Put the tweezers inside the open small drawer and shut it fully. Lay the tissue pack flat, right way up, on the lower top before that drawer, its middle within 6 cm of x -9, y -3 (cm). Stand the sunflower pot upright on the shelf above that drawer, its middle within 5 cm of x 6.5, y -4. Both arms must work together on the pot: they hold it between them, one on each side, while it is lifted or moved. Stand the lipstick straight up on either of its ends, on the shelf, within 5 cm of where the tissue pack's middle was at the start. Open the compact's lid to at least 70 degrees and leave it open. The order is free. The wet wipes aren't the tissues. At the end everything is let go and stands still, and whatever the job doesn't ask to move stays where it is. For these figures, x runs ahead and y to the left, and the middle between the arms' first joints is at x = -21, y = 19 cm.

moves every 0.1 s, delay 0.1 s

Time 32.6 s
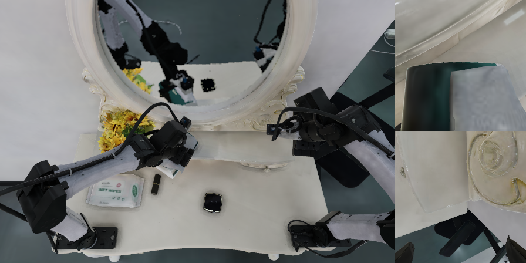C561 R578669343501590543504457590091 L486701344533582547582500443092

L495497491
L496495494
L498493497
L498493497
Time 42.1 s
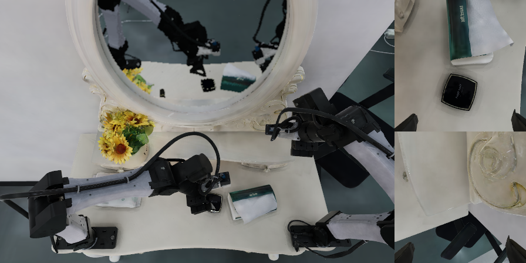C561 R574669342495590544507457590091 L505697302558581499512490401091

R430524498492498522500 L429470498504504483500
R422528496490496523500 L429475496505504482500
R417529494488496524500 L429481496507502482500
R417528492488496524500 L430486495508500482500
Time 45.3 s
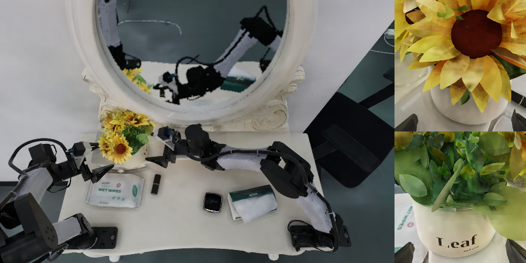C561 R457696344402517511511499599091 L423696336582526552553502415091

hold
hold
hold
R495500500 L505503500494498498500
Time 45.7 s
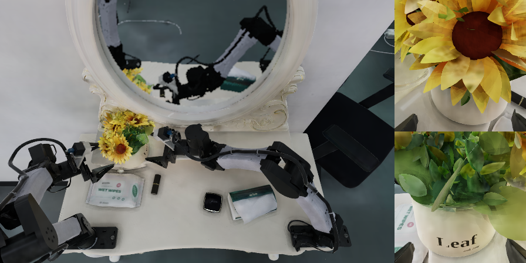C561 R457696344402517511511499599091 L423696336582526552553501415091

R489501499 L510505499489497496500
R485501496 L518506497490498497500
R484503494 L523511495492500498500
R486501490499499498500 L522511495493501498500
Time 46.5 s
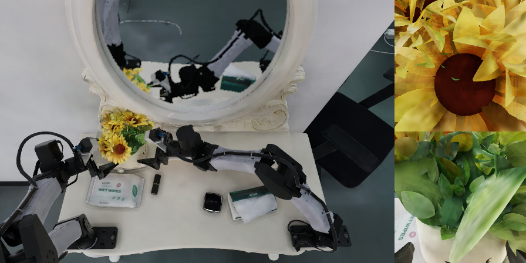C561 R450695341402516508508499600091 L430692338583523551552506415091

R495496487500496500500 L507511494495502498500
R497495483500497500500 L508511490494501498500
R499494480 L510512487494501498500
R503494475 L513513481492501498500
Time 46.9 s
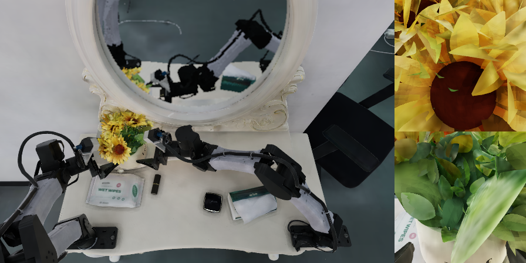C561 R449695341402516509509499600091 L430692338582523552552505415091

R508495469499498500500 L516515476490501497500
R516495464 L522516473489501497500
R521494461 L526518473488501497500
R527494471499499499500 L530518480489502497500
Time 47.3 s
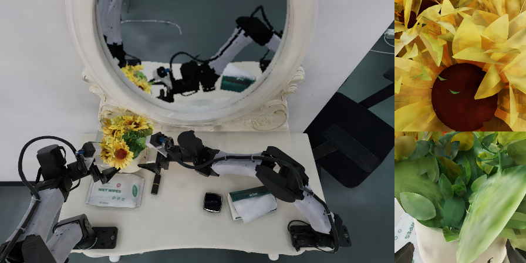C561 R454696335402516511511499599091 L435692332581524553554504416091

R530493480499500499500 L532518487491503497500
R533492484499500499500 L535519492490503497500
R536492485499499499500 L537520494489503498500
R539491486499499500500 L540520495490503498500
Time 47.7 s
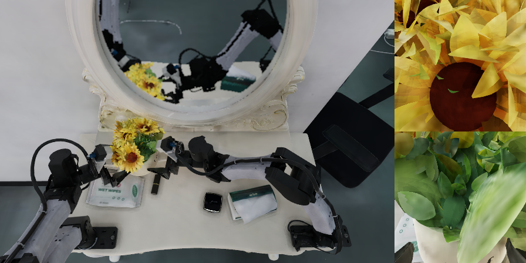C561 R463696334403517515515499599091 L444692331583523551551505414092

R541492486499499500500 L542517496492504499500
R544491485500499500500 L546514496493504499500
R546491484500499500500 L549513497493505499500
R550490484500499500500 L553512496494506499500
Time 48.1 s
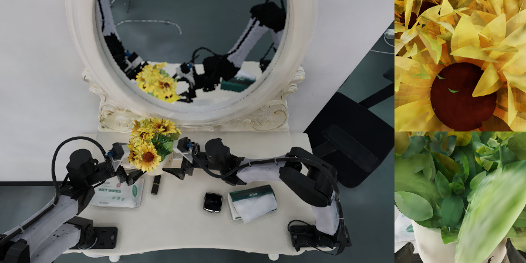C561 R477696335404519520521499598092 L459692332586520547547505412092

R552489484500499500500 L557511496494507500500
R554489485500499501500 L560510495495507500500
R554489484501498501500 L561510494495508500500
R554490484501498501500 L562509494496509500500
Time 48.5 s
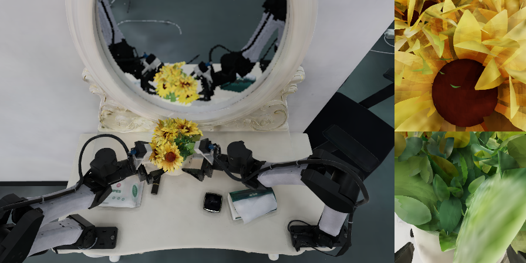C561 R496696334406521527527500596092 L477692333590519540540503409092

R554490483502498501500 L563508493496509500500
R554490483502497501500 L563508492497509500500
R553492482502496501500 L563508491498510500500
R553494482502496500500 L563507490498510500500
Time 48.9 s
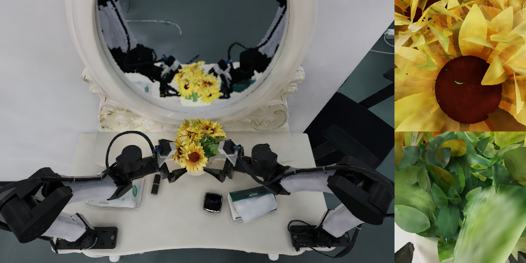C561 R514695334408521533534501594092 L496692334593518533533502406092

R552495481503496500500 L563508489498510501500
R552495480504495500500 L563508488498510501500
R552495480504495500500 L563508489498509501500
R551495480505494500500 L563509488499509501500
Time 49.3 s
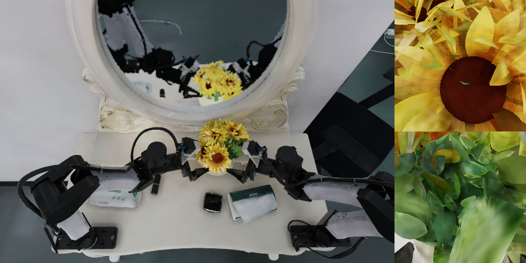C561 R533694334410522537539501592092 L515692334595516526526501403092

R550497479505494500500 L562509488499509501500
R548498480505494500500 L560510488499509501500
R546500481505495499500 L559510487499509501500
R543503482505495498500 L555512486499509501500
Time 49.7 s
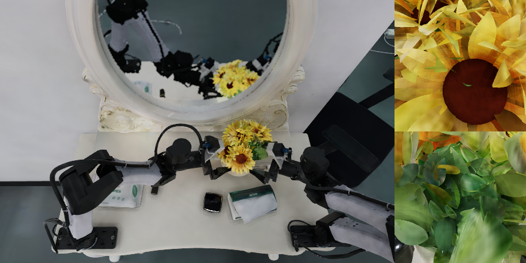C561 R554692333412523542543500590092 L536691334597515518518501402092

R540504484505496498500 L552512486499509501500
R536505489505497499500 L547514488499509502500
R532505494504498499500 L543515491499508502500
R526507496501498500500 L536516493500507502500
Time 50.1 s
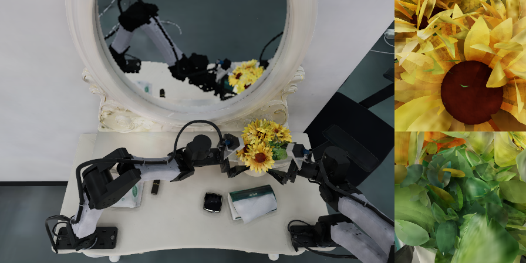C561 R566693333414524546547499588092 L548691336598514513513501401092

R521506498500499500500 L530517493500506503500
R513502499 L522518492499504503500
R508499499502498500500 L517518491499503503500
R503499497 L512517490500502503500
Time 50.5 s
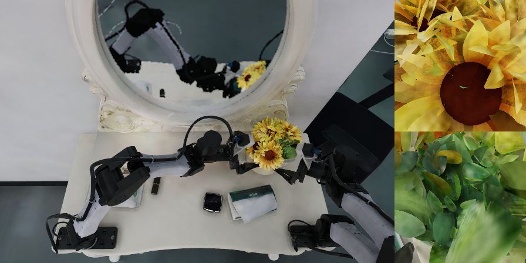C561 R572694334415525546548501588092 L554691337599513510510501401092

R501501495 L510515489500502503500
R503499495503499499500 L504515492500500503500
R507499495504500498500 L499516496500499504500
R509500497503502498500 L496519501500497504500
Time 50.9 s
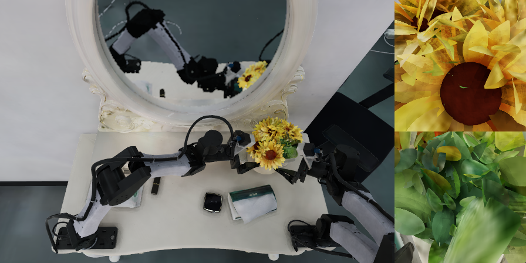C561 R573695334415526546548502588092 L554691337599513510510501401092

R510501499503503497500 L493522504499495505500
R507500499503502498500 L494522503499496505500
R505499500504501498500 L495522500499496505500
R503497499504501499500 L496519500500497504500
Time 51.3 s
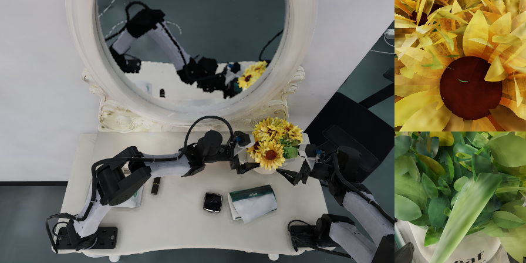C561 R575696334417527548550502586092 L554691337599514510510500401092

R502497499503500499500 L497519500500497504500
R502497499503500499500 L497517500500497504500
R502497499503500499500 L497517500500497504500
R501498499 L498515500500497503500
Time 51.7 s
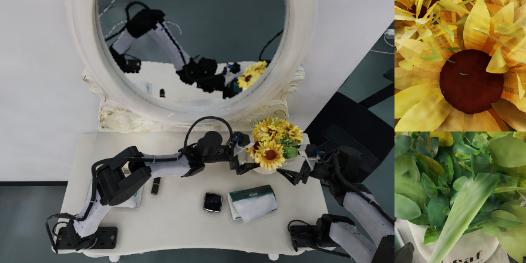C561 R575696334417527549551500586092 L553693337598515511511500401092

R501498499 L499510500500498503500
L499508501
L499507501
L499507502
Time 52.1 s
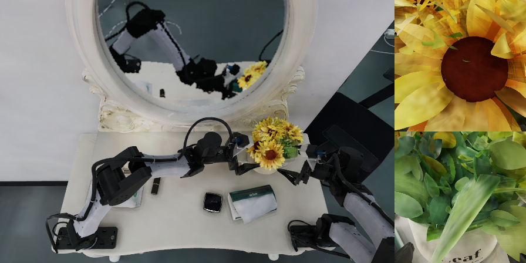C561 R575695334417526549550498586092 L553694338598516512512500401092

L499507502
L499505502
L500505501
L500504500
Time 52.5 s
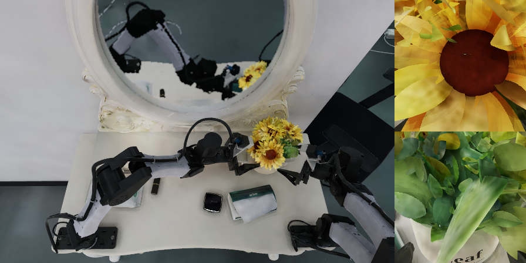C561 R575695334417526549550498586092 L553695338598517513513501401092

L500503500
L500502500
L500502500
L500502500
L500502500
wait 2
R504497496506498498500 L493501498
R509494492513495496500 L485500496500502500500
R516495490511496496500 L474491494501502500500
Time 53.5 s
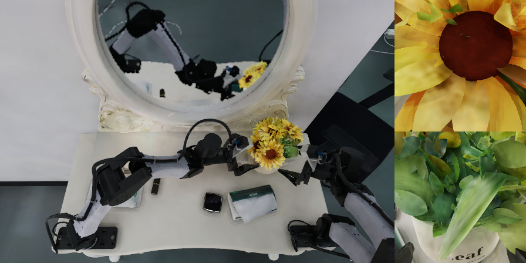C561 R577695333417527549551498586092 L550701337596522514515499401092

R519497490507498496500 L466471495504502497500
R514500490510499492500 L450463497500499502500
R509502489514498487500 L441460497498498508500
R496507477514494483491 L434455494497498510500
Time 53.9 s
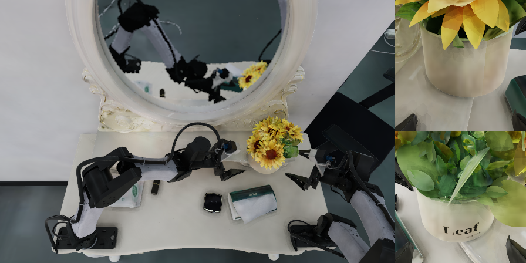C561 R582696328419530550551495586092 L534704335592537516518497402092

R487510469515491479491 L432451494498498508500
R478514463514485476490 L430454493498497507500
R472520458510480477494 L429459491498496508500
R472522460506478478492 L430463489499496507500
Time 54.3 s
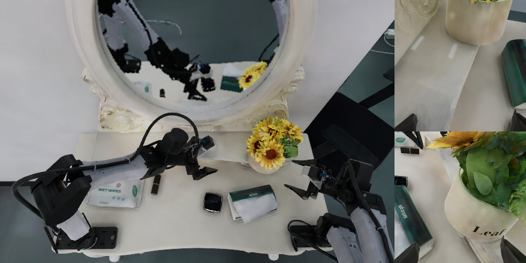C561 R575695315418538542533471590078 L507698332580557518527493404092

R475519464505477478495 L431464489500495506500
R477512470505477479493 L430468489500494506500
R477503477507477479495 L430471488500494507500
R473498483509477480493 L431473487501493507500
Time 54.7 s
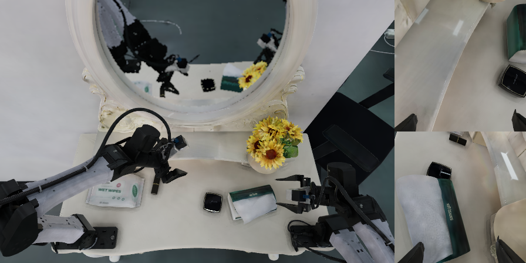C561 R562696301417554514490460591067 L477694327565574520538491408092

R470499487509477480495 L432474486502493507500
R462497495511478480492 L431476483503492507500
R455495500513479481494 L431478482504492508500
R446498507515480482493 L434480478503491509500
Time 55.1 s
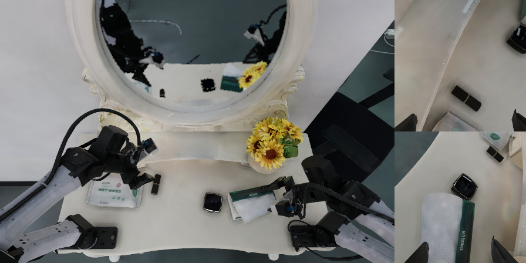C561 R550693296425566496458458580059 L453691320551583523549494413092

R440501513517482483495 L436482476503490509500
R434506519519483485493 L447481478503490507500
R431510522520484486495 L457480482504490505500
R429512525521485488500 L474480489506493501500
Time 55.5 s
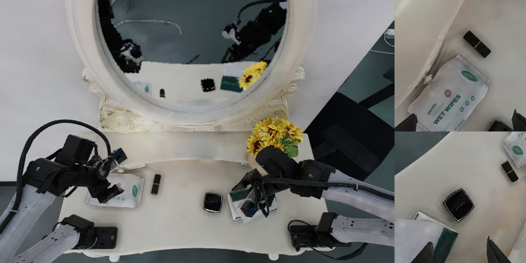C561 R527693300440579490434458563050 L431691309533592521562496421092

R428516526520486489500 L486479496507495499500
R429522526520487489500 L497480501508498497500
R430525525520487489500 L502480505508499496500
R432529524521487490500 L504481506507499495500
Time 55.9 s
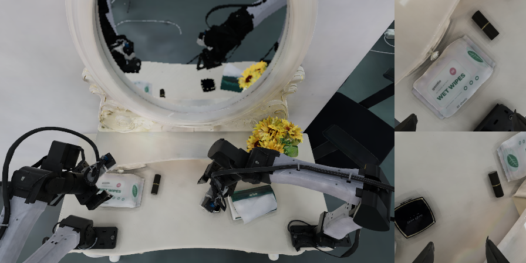C561 R501697309449586496422456544050 L426690306529593524564500424092

R433532523521487491500 L505482506507499494500
R438535520520487492500 L506482506507500494500
R441538517519488492500 L506482505507500494500
R450539511517489493500 L507485504505500494500
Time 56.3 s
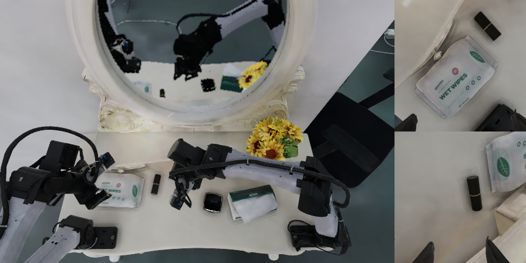C561 R478706316455589505414455525050 L425688307529592526565501424092

R456539506515490494500 L506491502503500495500
R471533502511493494500 L504495501502500497500
R480527500508495495500 L503497501
R491518499506497496500 L501498502
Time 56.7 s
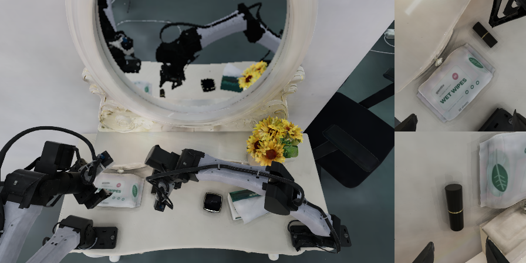C561 R466714318457590510411456513050 L427686307533590529565501424092

R496513499505499497500 L501499502
R499513498503499497500
R500514497503499497500
R500514496502499497500
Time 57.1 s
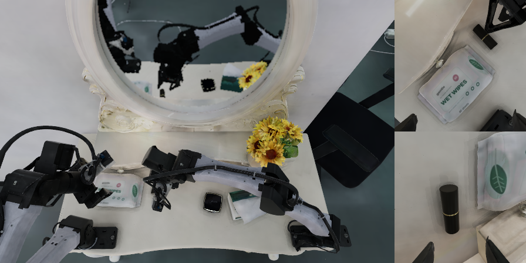C561 R465714319457589511411456511050 L427685308533590530565501424092

R500514496502500497500
R500514497502500497500
R501512498
R501507500
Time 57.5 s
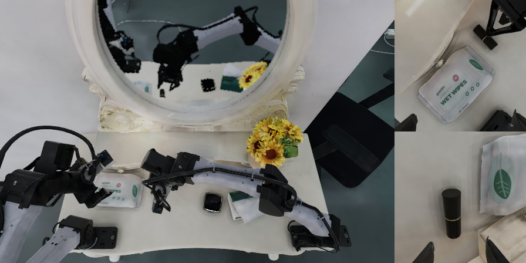C561 R464717318459590512410457510050 L427685308533589530565501424092

R502503501
R502503500
R502503500
R502503500
